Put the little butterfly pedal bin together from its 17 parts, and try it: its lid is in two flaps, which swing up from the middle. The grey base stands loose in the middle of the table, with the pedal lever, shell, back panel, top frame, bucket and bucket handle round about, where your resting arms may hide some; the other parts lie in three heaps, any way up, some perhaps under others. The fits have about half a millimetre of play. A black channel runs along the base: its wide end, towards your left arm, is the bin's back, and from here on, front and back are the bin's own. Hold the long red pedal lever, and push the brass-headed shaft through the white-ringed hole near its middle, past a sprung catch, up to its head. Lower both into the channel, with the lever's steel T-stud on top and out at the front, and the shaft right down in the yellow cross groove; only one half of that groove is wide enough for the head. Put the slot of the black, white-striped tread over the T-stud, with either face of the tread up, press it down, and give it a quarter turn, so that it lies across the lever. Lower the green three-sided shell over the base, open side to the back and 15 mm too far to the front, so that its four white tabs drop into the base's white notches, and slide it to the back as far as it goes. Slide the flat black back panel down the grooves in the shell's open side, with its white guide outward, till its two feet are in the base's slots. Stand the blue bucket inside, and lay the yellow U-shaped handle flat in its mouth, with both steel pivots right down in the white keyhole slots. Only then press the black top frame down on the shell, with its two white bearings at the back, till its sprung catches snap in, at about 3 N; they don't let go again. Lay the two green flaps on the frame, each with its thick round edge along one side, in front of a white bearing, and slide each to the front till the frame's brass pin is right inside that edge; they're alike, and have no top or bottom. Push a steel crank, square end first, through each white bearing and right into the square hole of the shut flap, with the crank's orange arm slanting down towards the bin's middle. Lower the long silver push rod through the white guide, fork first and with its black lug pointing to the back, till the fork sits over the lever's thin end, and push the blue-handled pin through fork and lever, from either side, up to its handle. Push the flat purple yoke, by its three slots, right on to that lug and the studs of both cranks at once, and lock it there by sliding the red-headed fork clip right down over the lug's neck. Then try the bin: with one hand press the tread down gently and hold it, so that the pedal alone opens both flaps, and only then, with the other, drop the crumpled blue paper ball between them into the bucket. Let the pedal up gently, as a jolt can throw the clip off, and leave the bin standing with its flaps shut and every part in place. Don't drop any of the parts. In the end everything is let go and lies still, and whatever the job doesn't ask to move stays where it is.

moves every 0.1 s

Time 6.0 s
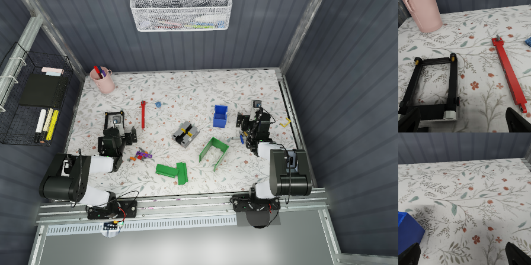C562 R560717394493543590600505505094 L411728377487546588599510509094

R500496498 L501497499
R500492497 L501493497
R497486495499499500500 L502488496
R493479494499498500500 L503483495500501500500
R484477493494496499500 L511483497496504500500
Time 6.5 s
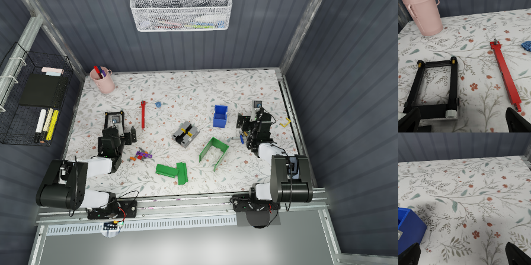C562 R559715392493545589600506505094 L411725376488545588599510508094

R476478494490493499500 L517485499491506500500
R469480489486491498500 L525484500487509500500
R470486481482491497500 L529484497484511499500
R472490471480491496500 L530486488482512499500
R474489464479491495500 L530488480480513499500
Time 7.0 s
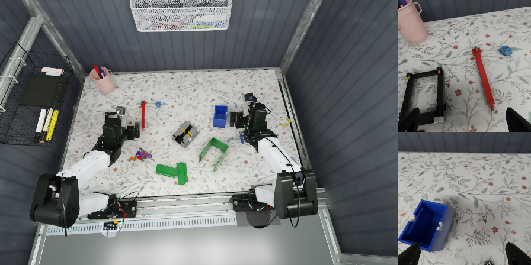C562 R547706387483558580598505517094 L421715378498554584599510496094

R478488458480491494500 L527487473479512500500
R482487455480491494500 L524486468480512500500
R489492462484494494500 L517490472483509500500
R492492461485494494500 L514491468484508500500
R493491457485494494500 L514489465484508500500
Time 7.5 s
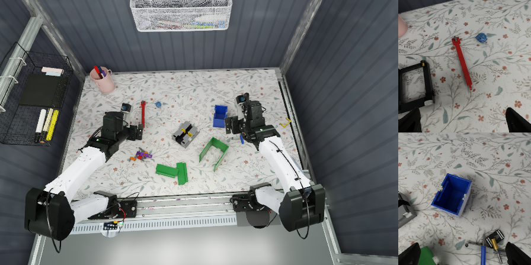C562 R541702375480572566596503526094 L428708371507567574598508484094

R494487460487494494500 L513485467486508499500
R497484463490494495500 L511480465487508499500
R500487467491495495500 L508482464487507499500
R501490469492496495500 L508485464487507500500
R500491474493496496500 L506487468489506500500
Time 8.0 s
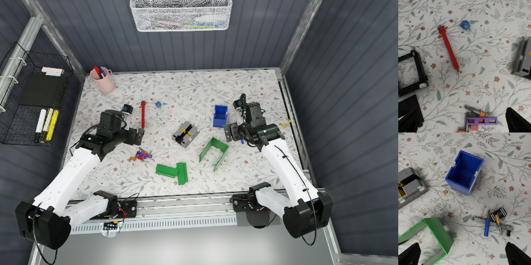C562 R539697362480582554594502533094 L433700360514577563596504473094

R501492483496498497500 L504490472490504500500
R501493490 L503492475492503500500
R501494495 L502492479494503499500
R500492497 L502491482495503499500
R500491499 L502490485496502499500
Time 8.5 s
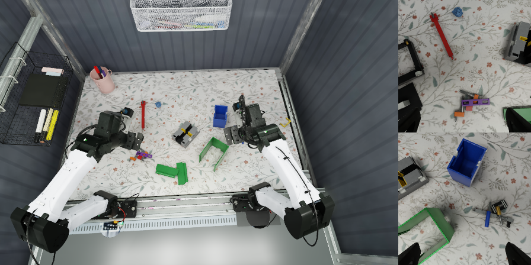C562 R539697358481584550594501534094 L433698353515582556595503469094

R500491499 L503489486497502499500
R499492500 L503490487497502498500
R499495500 L502490487497502498500
L502491490498501498500
L502492492
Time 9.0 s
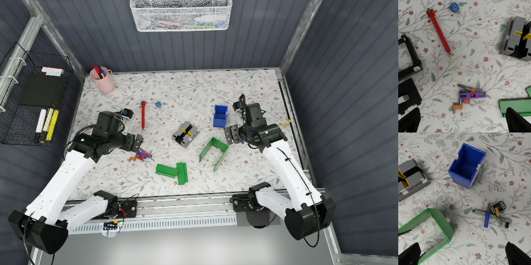C562 R539695358481583552594500535094 L434697350516583553595502468094

L502493494
L502493496
L502493496
L502492497
L502493497
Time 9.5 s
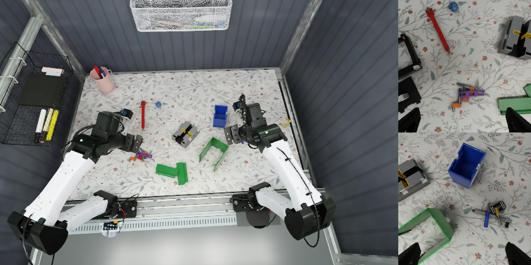C562 R539695358481583552594500534094 L434696349517583553595501468094

L502496498
L501499498
hold
hold
hold
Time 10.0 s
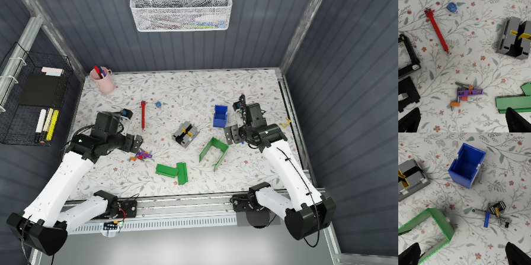C562 R539695358481583552594500534094 L434695348518583552594500467094

hold
R503502503498500499483 L501504509501498500483
R505505506496500497483 L502509517502496500483
R508510510493499495474 L503517530503493501475
R510514511490499493483 L502524539504490501483
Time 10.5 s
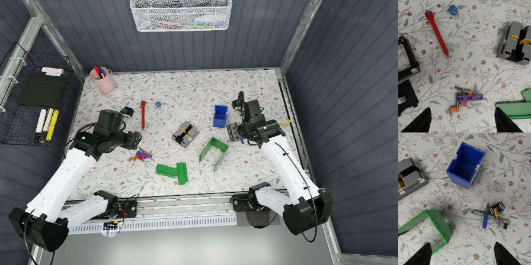C562 R540696361483586549594499535065 L435697353517583553595499470066

R510514510490499493491 L501526538504489501491
R510516510489498492483 L498528538505488501483
R513518510488497492484 L496527540507486501483
R515520511486497491492 L494529541508485501491
R517522511485496491494 L493532541508484501491
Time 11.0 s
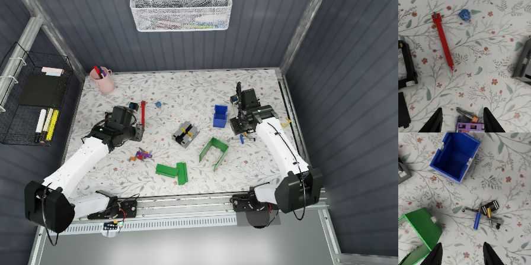C562 R543702367491593536592495538044 L436708365510582557598501482043

R517524509484496491494 L492533540509484500491
R518524507484496492500 L492532538510484500495
R519526506483495492500 L490534536510483500500
R519528505482495493500 L487535534511482500500
R519527504482495493500 L486533531511483500500
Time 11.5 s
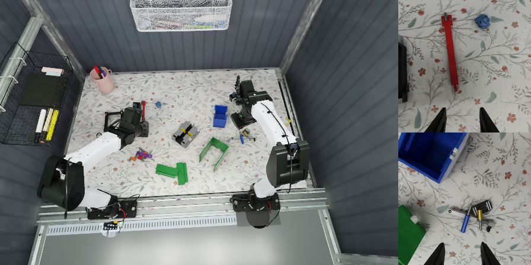C562 R548711374499598518590493543040 L435723377500578562600501498037

R520531502480495494500 L486530526510485500500
R521531500480495495500 L487524522509488500500
R520528498481495496500 L488518517507490500500
R518525494483495497500 L488512511505493501500
R514521492485496498500 L489508506504494501500
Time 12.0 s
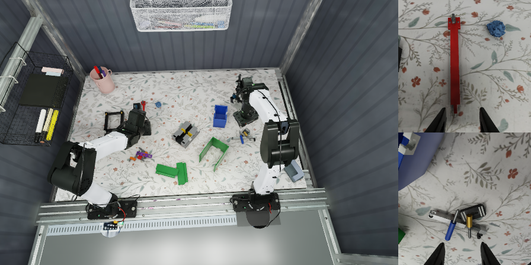C562 R554721379505600500587496549040 L434729383495574567600499507037

R512518491486496498500 L489507502502495502500
R511516490487497499500 L489509500501496503500
R509512489489498499500 L489510498500496503500
R508511488491499500500 L489510498500497503500
R507511488492499500500 L490509498499497503500
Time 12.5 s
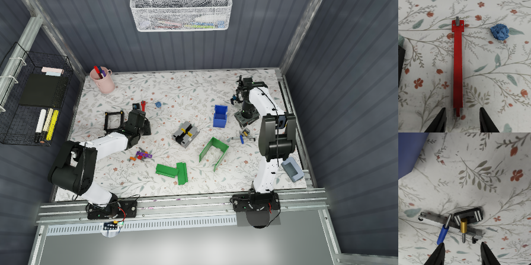C562 R556725380506600494586498552040 L433731384493573568599500510037

R506513488492500500500 L493505499
R505516488492500500500 L497501501
R505516488492500500500
R505514488493500500500
R505512487493500500500
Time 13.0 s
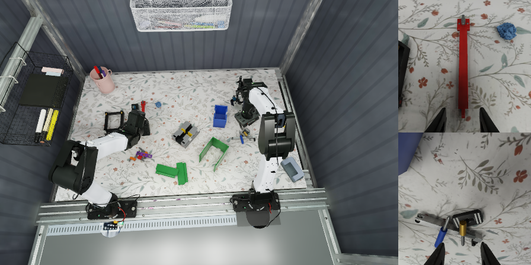C562 R557727380506600493585499552040 L431731384491572568599501512037

R505511487493501500500
R505511486493501500500
R505511485493501500500
R504511485493501500500
R503509487493500500500
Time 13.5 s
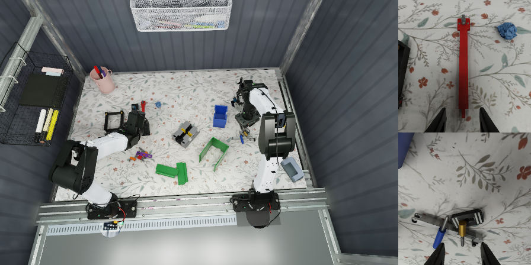C562 R557729379506599491586499552040 L431731384491572568599501512037

R502505492495500500500
R501502495
R500499496
R500499497
R500499498
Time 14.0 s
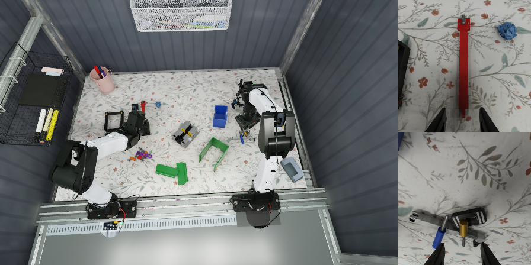C562 R558730377507599487586501552040 L431731384491572568599501512037

hold
hold
hold
hold
R499504500500500499489 L500505501
R499509499498500498489 L500510503
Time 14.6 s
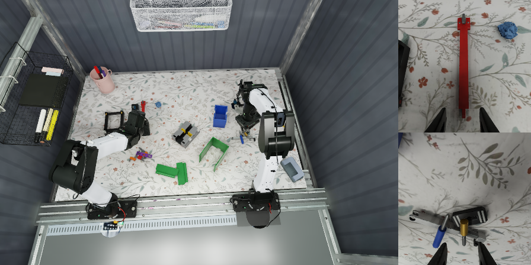C562 R558730377507599486586501552032 L431732384491573568599502512037

R499514499497501498494 L500513504
R500516501497502498500 L500512506
R500513501498502498500 L501506505502501499500
R500511502 L502504506503501498500
R499510503 L503503506503501498500
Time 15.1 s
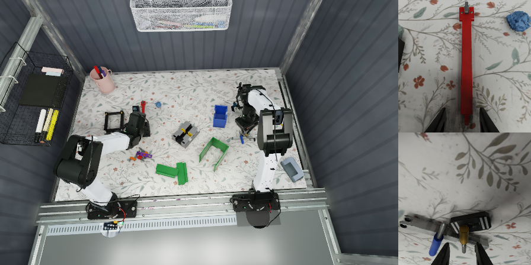C562 R559734376508598482586502551030 L430737384490574567599503512037

R499511503 L503505506503501498500
R499511503 L503505505
R499510503 L503504505
R498510504 L503504506
R498508504 L503502505
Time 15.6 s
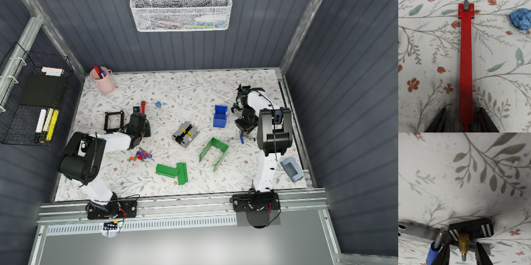C562 R559737375509598482586502551030 L430740386490573567599502513037

R499506504 L503500504
R499505503 L503498503
R498504503 L503498502
R498504503 L503498502
R498503503 L503498502
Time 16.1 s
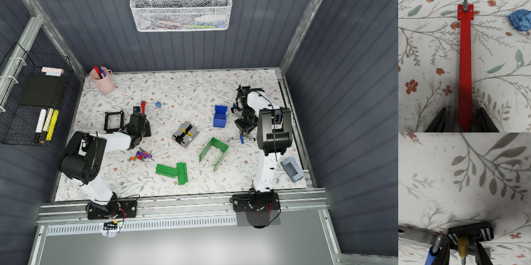C562 R559738376509598483586501551030 L430740386490573568599502512037

R499503502 L502499501
R499502502
hold
hold
hold
